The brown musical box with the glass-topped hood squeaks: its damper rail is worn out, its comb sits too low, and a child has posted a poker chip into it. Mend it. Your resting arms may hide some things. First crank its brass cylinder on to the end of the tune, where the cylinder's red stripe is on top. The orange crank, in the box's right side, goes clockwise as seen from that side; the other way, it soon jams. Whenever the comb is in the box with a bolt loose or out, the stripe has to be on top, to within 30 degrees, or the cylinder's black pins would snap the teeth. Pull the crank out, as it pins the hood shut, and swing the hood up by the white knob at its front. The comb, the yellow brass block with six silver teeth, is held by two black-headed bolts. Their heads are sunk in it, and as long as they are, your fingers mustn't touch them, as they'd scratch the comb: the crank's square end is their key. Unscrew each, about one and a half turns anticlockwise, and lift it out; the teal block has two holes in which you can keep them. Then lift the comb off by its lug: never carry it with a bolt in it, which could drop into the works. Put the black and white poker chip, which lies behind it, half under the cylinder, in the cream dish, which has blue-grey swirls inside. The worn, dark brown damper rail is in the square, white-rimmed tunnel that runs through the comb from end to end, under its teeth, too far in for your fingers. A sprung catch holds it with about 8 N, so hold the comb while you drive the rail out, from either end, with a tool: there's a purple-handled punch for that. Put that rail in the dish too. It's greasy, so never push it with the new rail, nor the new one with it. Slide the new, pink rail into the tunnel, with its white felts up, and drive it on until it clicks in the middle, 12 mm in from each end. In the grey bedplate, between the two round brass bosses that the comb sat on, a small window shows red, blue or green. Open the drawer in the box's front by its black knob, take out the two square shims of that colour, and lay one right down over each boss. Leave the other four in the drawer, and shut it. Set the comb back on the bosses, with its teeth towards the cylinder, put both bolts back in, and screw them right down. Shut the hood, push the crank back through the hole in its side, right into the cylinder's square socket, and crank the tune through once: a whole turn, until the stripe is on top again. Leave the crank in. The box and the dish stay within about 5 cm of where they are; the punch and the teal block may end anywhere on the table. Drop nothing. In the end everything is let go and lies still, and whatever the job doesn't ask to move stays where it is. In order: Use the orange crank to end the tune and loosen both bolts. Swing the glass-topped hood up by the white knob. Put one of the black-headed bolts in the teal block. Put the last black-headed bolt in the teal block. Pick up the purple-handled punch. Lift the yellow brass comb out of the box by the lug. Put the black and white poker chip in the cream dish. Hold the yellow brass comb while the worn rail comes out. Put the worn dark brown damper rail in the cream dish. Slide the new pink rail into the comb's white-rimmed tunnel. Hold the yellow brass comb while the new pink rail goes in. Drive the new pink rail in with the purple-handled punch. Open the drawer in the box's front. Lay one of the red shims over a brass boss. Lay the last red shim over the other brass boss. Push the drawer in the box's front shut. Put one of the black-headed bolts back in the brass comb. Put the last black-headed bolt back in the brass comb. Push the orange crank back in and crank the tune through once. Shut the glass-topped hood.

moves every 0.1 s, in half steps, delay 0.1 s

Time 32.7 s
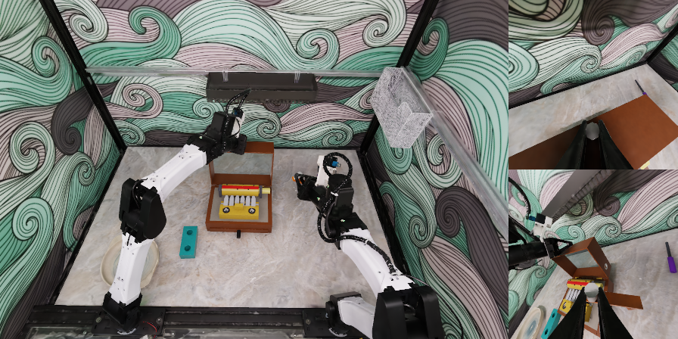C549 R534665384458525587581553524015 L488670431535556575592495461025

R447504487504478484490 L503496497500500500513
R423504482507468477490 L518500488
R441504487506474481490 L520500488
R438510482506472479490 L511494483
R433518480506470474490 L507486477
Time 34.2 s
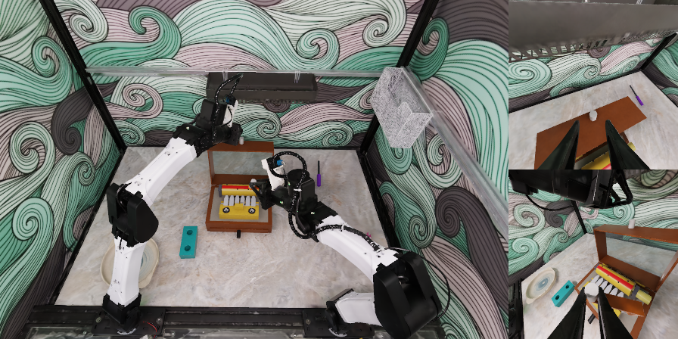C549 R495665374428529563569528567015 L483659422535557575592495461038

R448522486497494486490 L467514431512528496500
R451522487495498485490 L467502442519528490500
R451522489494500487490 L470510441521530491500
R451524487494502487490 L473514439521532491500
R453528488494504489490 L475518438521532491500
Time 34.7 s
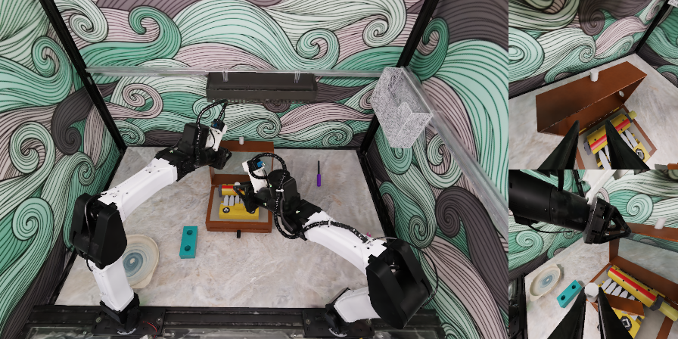C549 R481666370425532558565524572015 L473670407546555569585494448038

R455528488492506488490 L473518438520534493500
R458530492492506488490 L474520436520534493500
R460530493494508489490 L475520434520534493500
R460534493494508489490 L474524431518534492500
R471542493496508488490 L474526429518534492500
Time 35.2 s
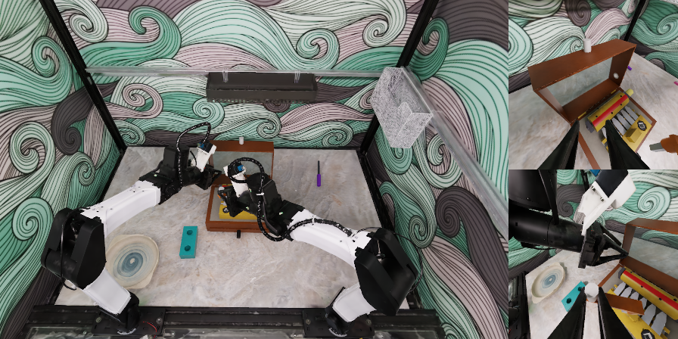C549 R471669368426536557566523572015 L466678396557551565578494437038

R478546496499508487490 L474528429518536492500
R488550497503508488490 L474530425518536492500
R495536502504506491490 L487514445517530494500
R500536500506506491490 L488514444517530494500
R505544498508506490490 L486518438517530494500
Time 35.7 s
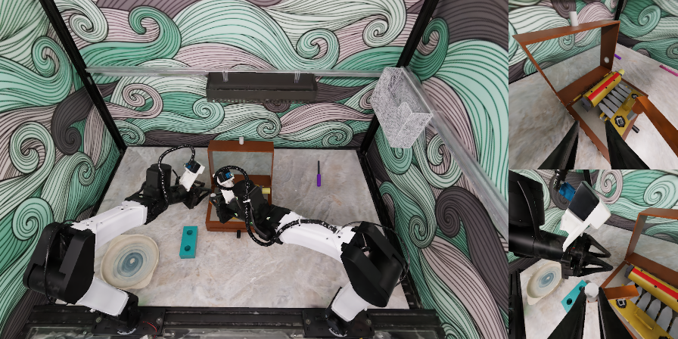C549 R466674367428538558568520571015 L460686387567546559568495427038

R505554493511504489490 L472536424515532495500
R507552494507504488490 L481524439512526496500
R506546496509504488490 L485522440513530494500
R505536498512504487490 L484526433516532493500
R505540493512504487490 L477538424513532494500
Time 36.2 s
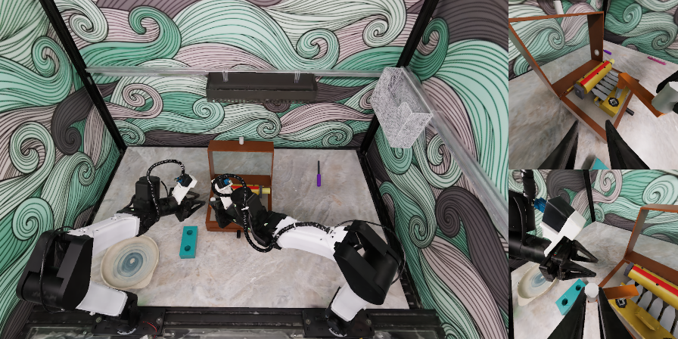C549 R465678366429537560569515571015 L453693378574542553560496420038

R507540494510504487490 L484530433510528496500
R510536497506504490490 L491520441513528494500
R511528500504504491490 L494514446513526494500
R511524500503502493490 L492518445510524496500
R512526498501502492490 L493518448509522495500
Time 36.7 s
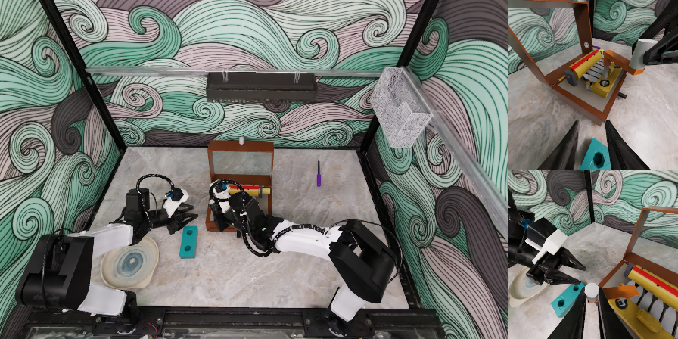C549 R465680365430536562569511571015 L449699370579539547551499414038

R512528498501502492490 L496516451506520496500
R510526497499502491490 L499516454504518495500
R507516499500502494490 L500516457502516494500
R503506499 L498518456500516496500
R501504498 L498520456498514495500
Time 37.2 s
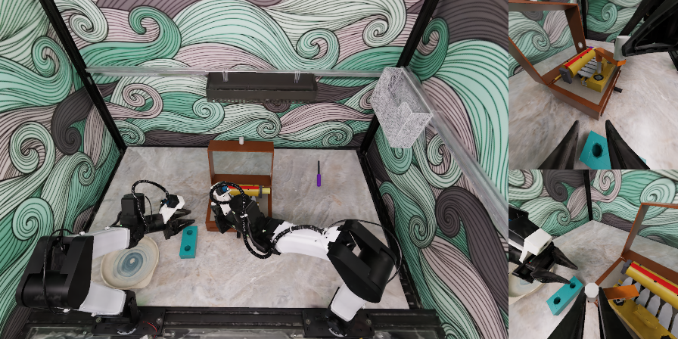C549 R466683365432538563570508570015 L447700367582536544547503412038

L498522456498514495500
L502522458493512495500
L505520461493512495500
L507516466491510494500
L507516466491510494500
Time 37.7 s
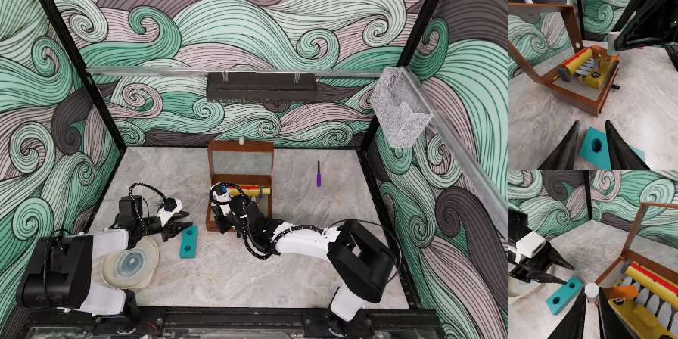C549 R466683365433538563571508570015 L446701366583535543544506410038

L506516468490508494500
L506516468489508496500
L505514472491506496500
L503510482494504498500
L502504490
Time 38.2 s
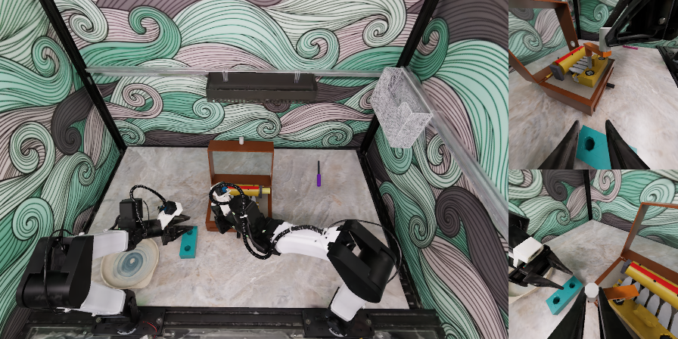C549 R466683365433538563571508570015 L447703362585535539541501409038

hold
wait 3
R498502499
R494502500
R494502500
R494500500
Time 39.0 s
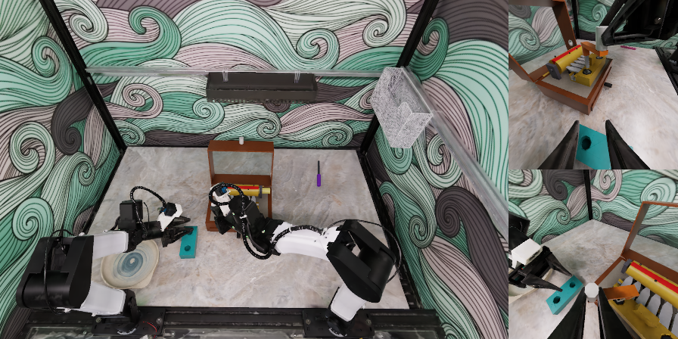C549 R466685364433539563570508571015 L447703361585535539541500409038

R495498502
R497498503
R498498506
R499498504
R499494504
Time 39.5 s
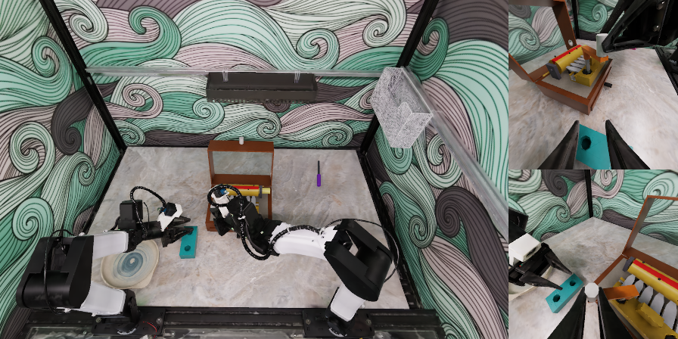C549 R465686364433540562570507571015 L447703361585535538541500409038

R499492504
R499492504
R499492504
R499492504
R499494504
R499496502
hold
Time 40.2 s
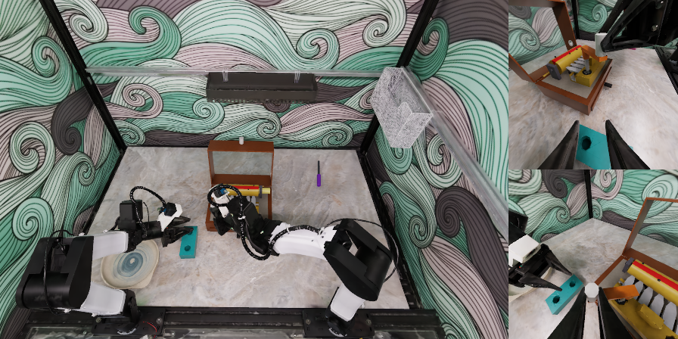C549 R465685365433539563570507571015 L447703361585535539541501409038

hold
hold
R500502500
R500508500
R500510500
R500512500
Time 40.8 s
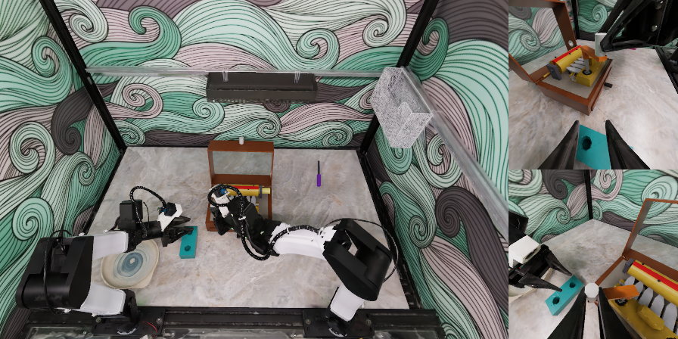C549 R465686365433538563570507571015 L447703361585535539541501409038

R500508500
R497506501
R501508496
R505510493504498500490
R506512490505498498490
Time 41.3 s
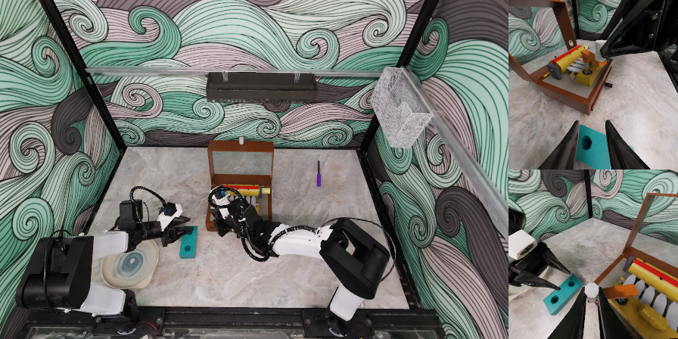C549 R466689364433539563571507571015 L447703362585535539541501409038

R504508489508498497490
R499498493508500497490
R498494495507498499490
R499494497
R498494499
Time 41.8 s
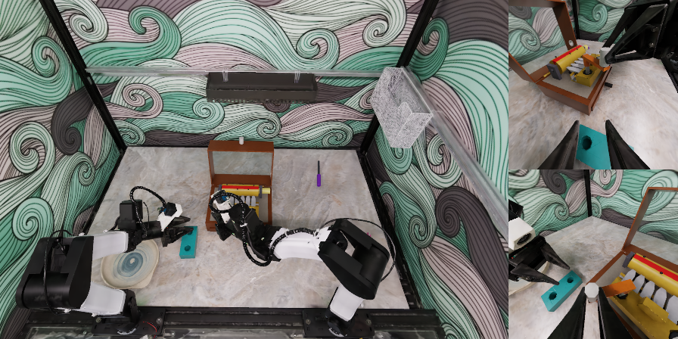C549 R467690363433538564571505570015 L447703362585535539541501409038

R498494499
R498494499
R498494499
R498496499
R498496499
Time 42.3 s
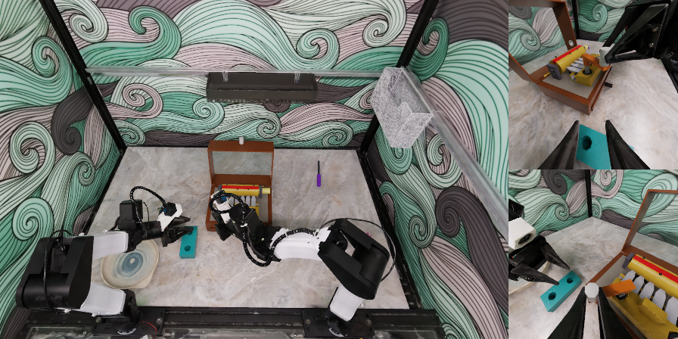C549 R466690363433538564570504571015 L447703362585535539541501409038

R498496499
R498496499
R498496499
R498496499
hold
R500496500
R500496500
R501506496503502497490
R503516493506502496490
R512518487506500496490
R522518487
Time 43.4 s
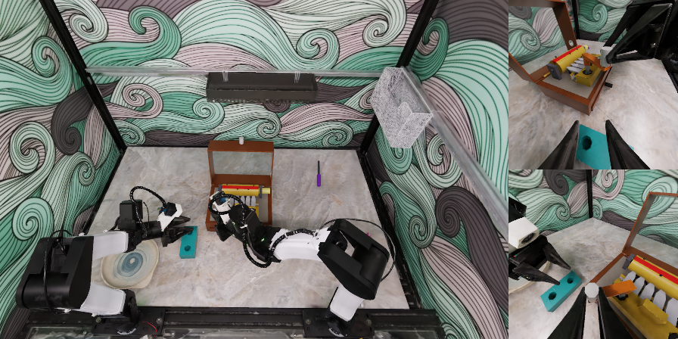C549 R467691362433536565570501571015 L447703362585535539541501409038

R532512489
R541508488
R552508493
R557506497
R564506508
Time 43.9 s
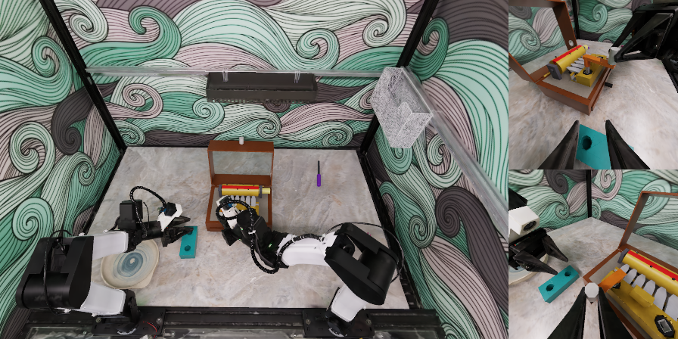C549 R473691360433536565570500572015 L447703362585535539541501409038

R566506518
R562504529
R559502541
R551500555500502494490
R551498568503506493490
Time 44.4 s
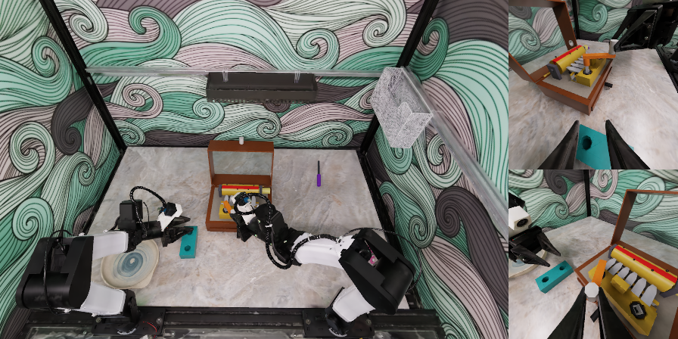C549 R483690364430536562567504574015 L447703362585535539541501409038

R538498578503508493490
R516498578502502494490
R493504566
R484508562497496497490
R471508555495496496490
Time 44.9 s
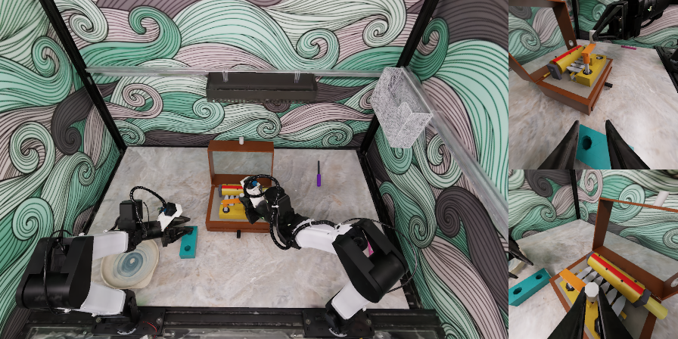C549 R488689380435535567572499570015 L447703362585535539541501409038

R462508552494496498490
R451510543494496498490
R445512536494496498490
R439514523493498497490
R436514515493500497490
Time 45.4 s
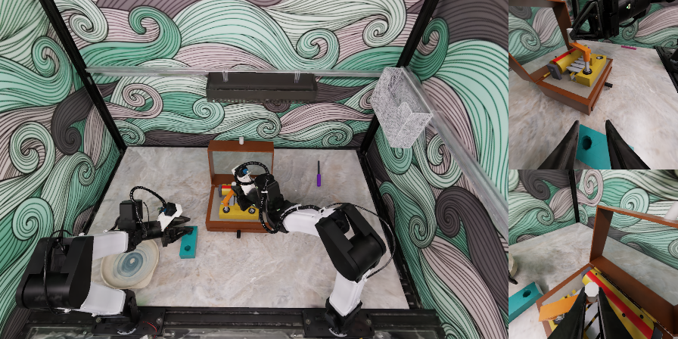C549 R478687389433533566570499572015 L447703362585535539541501409038

R436516503493502497490
R439520495491504496490
R444522484491506496490
R449522477489508496490
R458526466491508496490
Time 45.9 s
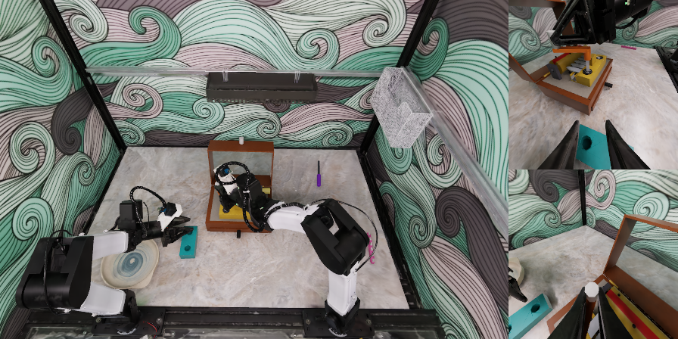C549 R464687386431533564567498574015 L447703362585535539541501409038

R464528460491508496490
R477528454491510496490
R488528450491510496490
R505528444491510496490
R512526432490506498490
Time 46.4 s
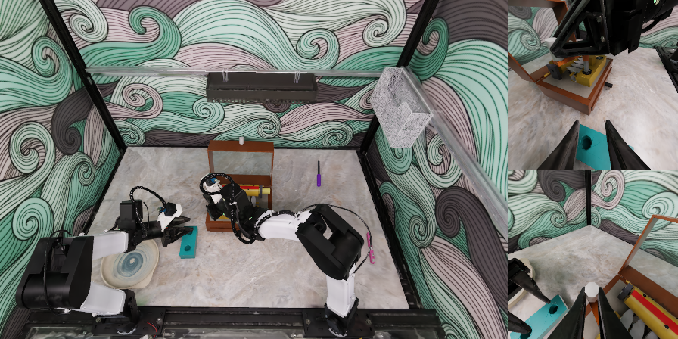C549 R458687377432533565569498573015 L447703362585535539541501409038

R526524431490506498490
R534522436490506498490
R546520445490506498490
R554518451490506498490
R563518461491506496490
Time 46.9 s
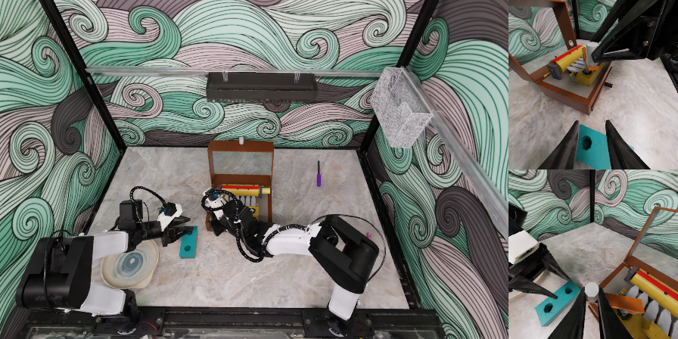C549 R463688364432534565569498573015 L447703362585535539541501409038

R570518470493506497490
R572514486494504498490
R573508495494504498490
R570506509
R567506516
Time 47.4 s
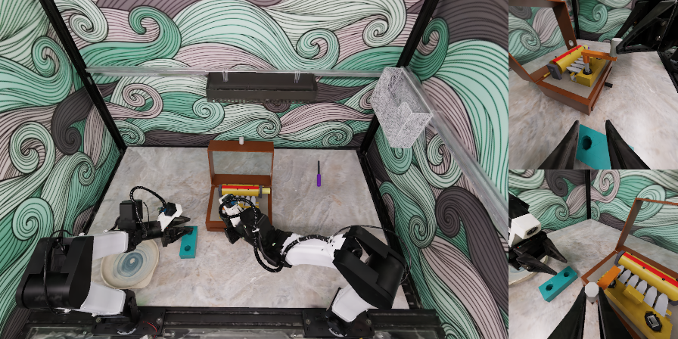C549 R476688361433535566570500571015 L447703362585535539541501409038

R562506529
R558506538
R549504550
R548502562500502494490
R536500572502504494490
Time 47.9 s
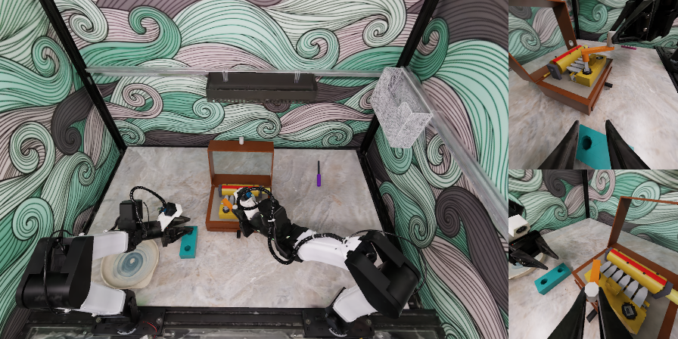C549 R486687367432536564569502572015 L447703362585535539541501409038

R518502568500502494490
R499504545
R493506534
R493508527
R494512526
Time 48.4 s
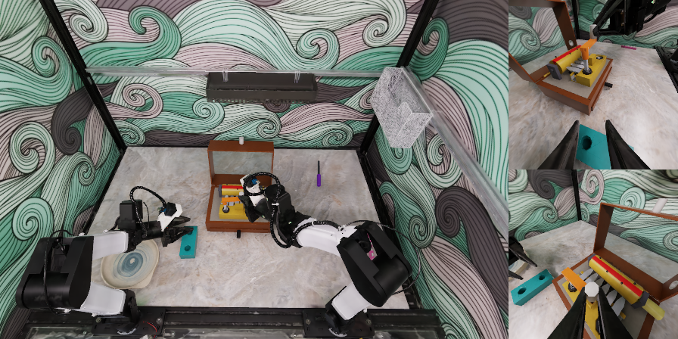C549 R488686378434535566571500571015 L447703362585535539541501409038

R496514522
R500514511494500498490
R504514500495500496490
R506514490
R507514488495500496490
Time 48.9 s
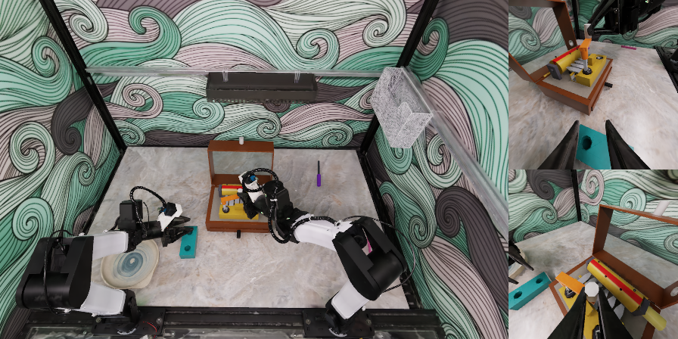C549 R487686380433534566570500571015 L447703362585535539541501409038

R507514488495500496490
R508514490495500496490
R509514493495500496490
R509514493495500496490
R507514492495500496490
R505514493495500496490
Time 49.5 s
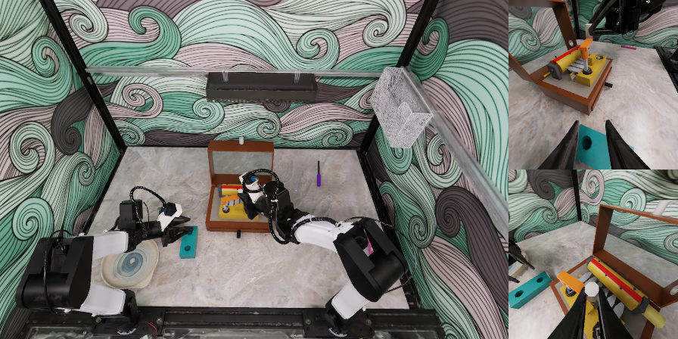C549 R487686379433534566570500571015 L447703362585535539541501409038

R504514495
R503514497
R503514497
R503514497
R503512497
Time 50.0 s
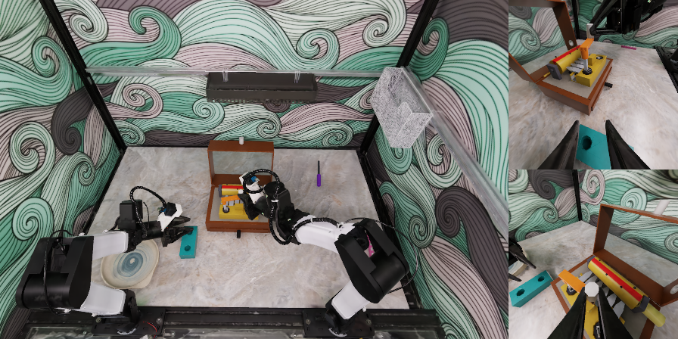C549 R487686379433535565570500572015 L447703362585535539541501409038

R503512499
R503512499
R503512499
R503512499
R503512499
R503512499
R503510499
R503510499
R503510499
R503510499
R503510499
R503510499
R505506498500502500490
R508502497503502503490
R507494499
R504484500
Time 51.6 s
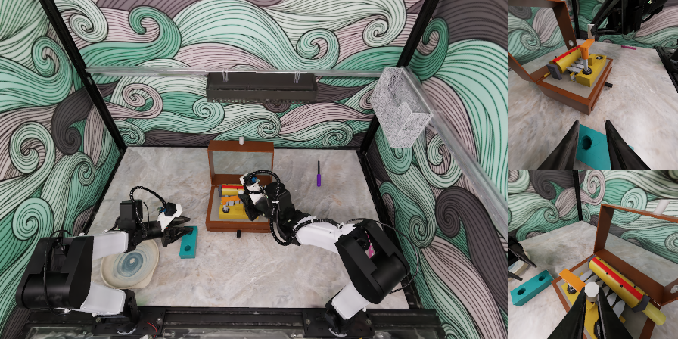C549 R488686378433534565570500572015 L447703362585535539541501409038

R499474502501502498490
R497466501502502494490
R496466505502502494490
R496462509507502499490
R497464512508504501490
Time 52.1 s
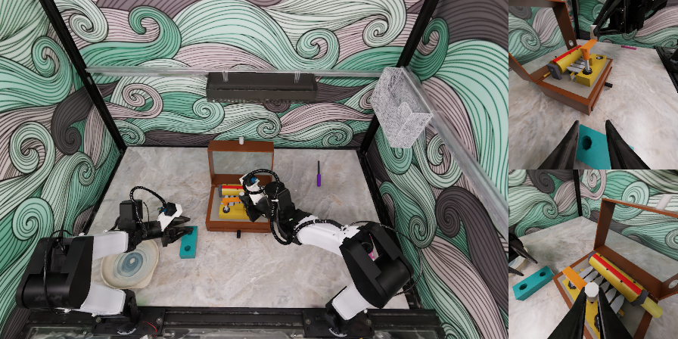C549 R488686377434540564569499572015 L447703362585535539541501409038

R497464512509504504490
R497464514511504504490
R499464514510504506490
R497464512510502506490
R496466511510502506490
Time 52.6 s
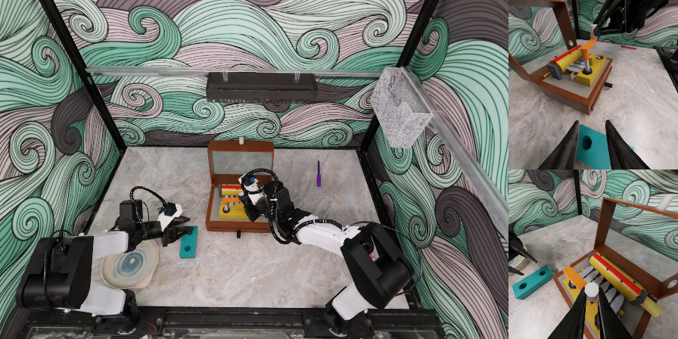C549 R488686377435540564570498572015 L447703362585535539541501409038

R496466509510502506490
R496466509510502508490
R496468509508502507490
R496468509508500507490
R495470507508500507490
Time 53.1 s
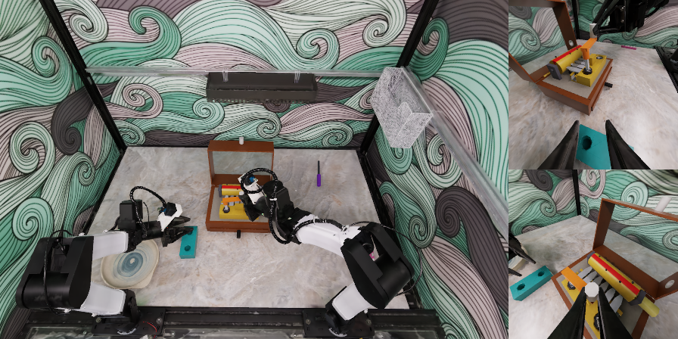C549 R489685378436540566571497570015 L447703362585535539541501409038

R493476501505498509490
R494482500503496508490
R494488500502496505490
R494492500
R494494498
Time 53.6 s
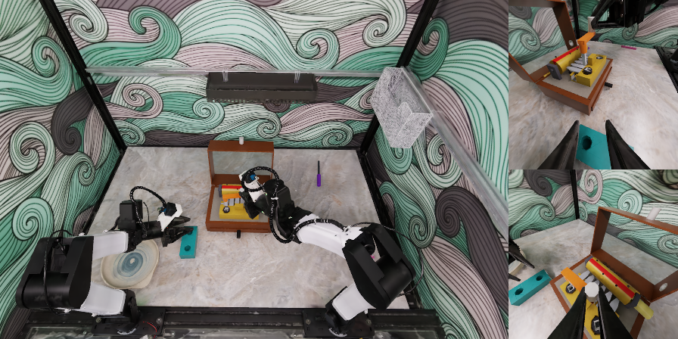C549 R488683378436537567571496570015 L447703362585535539541501409038

R494496498
R496500499
hold
hold
hold
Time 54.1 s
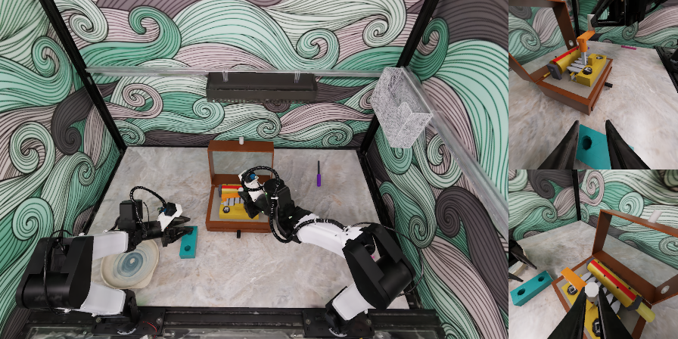C549 R488682378435536566570496571015 L447703362585535539541501409038

hold
R499502497
R499502497500502496490
R496502494499502493490
R495502491498502488490
R499506491496502488490
R500510489497500486490
R502518490496500488490
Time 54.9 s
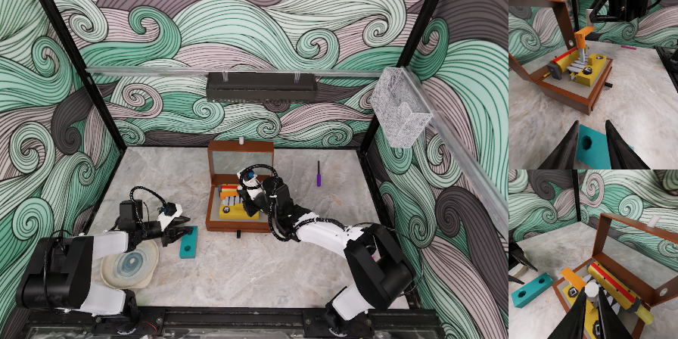C549 R487680378435536567570495571015 L447703362585535539541501409038

R504522491496500488490
R502524490496502490490
R501522492497502492490
R501522492497500492490
R503522493497500492490
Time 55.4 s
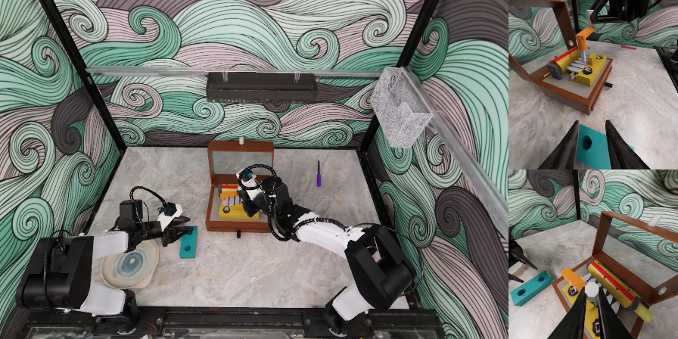C549 R487680378436538567570494571015 L447703362585535539541501409038

R503522493497500492490
R503522493497500492490
R503522493497500492490
R503522493497500492490
R502520494496500494490
R504518495496502494490
R503514497
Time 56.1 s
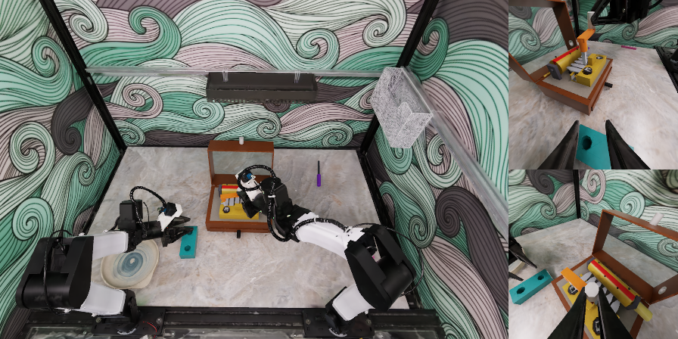C549 R487681378437539567570493571015 L447703362585535539541501409038

R503512497
R501508498
R501504498
hold
hold
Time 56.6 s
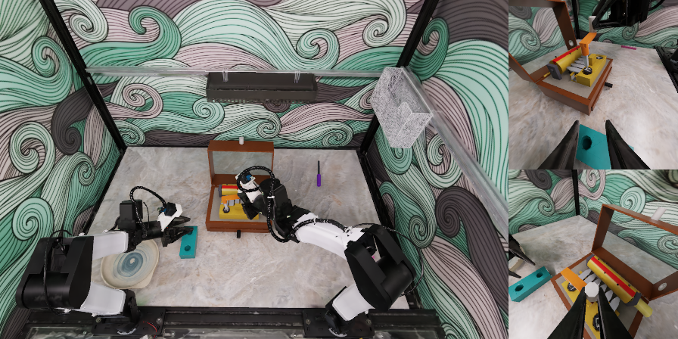C549 R487683377438541567571493570015 L447703362585535539541501409038

hold
R499504497
R497506497
R497508497
R496504499
R497502501
R497500503
R498500506
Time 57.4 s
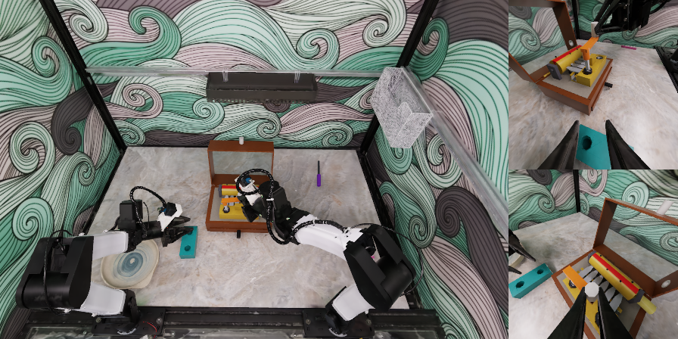C549 R487685376438543566570493571015 L447703362585535539541501409038

R498504506
R498506506
R498508506
R497506507
R498504506
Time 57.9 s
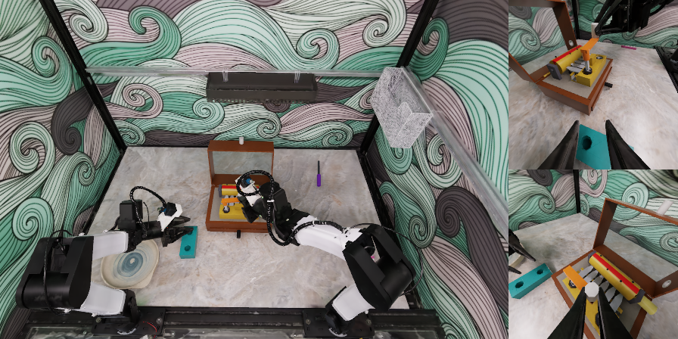C549 R487686376438542566570492571015 L447703362585535539541501409038

R498504506
R498504506
R498504506
R499504504
R499504502
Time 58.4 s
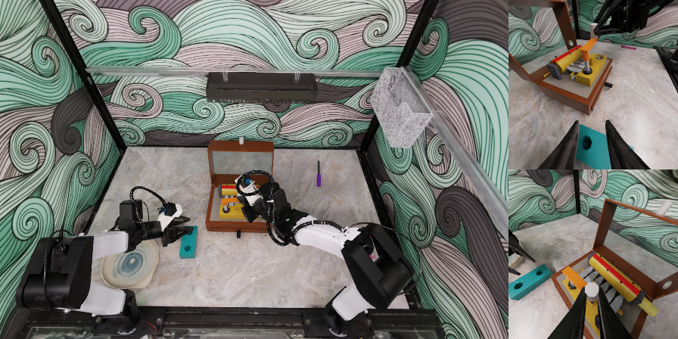C549 R487686376438541567570492571015 L447703362585535539541501409038

hold
hold
hold
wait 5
R506506491499498504490
R509508484497498507490
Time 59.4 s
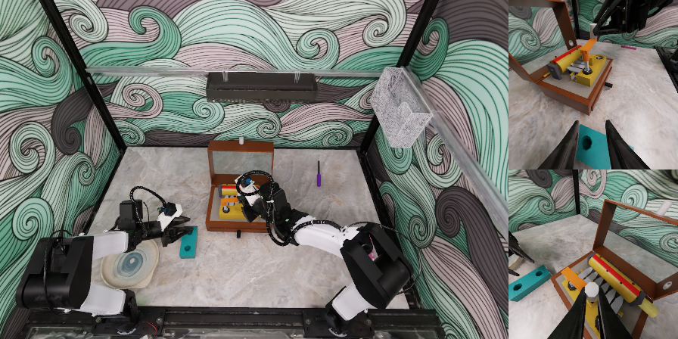C549 R487686376437539567571493570015 L447703362585535539541501409038

R509508482497498507490
R505508476495496507490
R501506475494496504490
R501506475495496502490
R501494486498496506490
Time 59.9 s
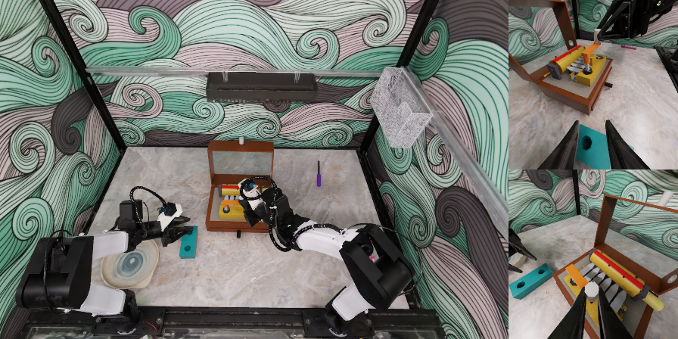C549 R488689374436539566571497570015 L447703362585535539541501409038

R503492493
R501494496
R501496496502498505490
R500496496
R499494497
